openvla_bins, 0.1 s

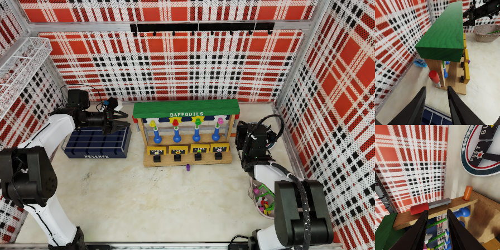R 218 9 894, -4 -50 87, 1 87 50, 36. L -246 -19 871, 83 2 55, 31 82 -49, 42. Camera 877, -1 -64 -77

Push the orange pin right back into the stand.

129 128 128 128 128 128 100 128 128 128 128 128 128 116
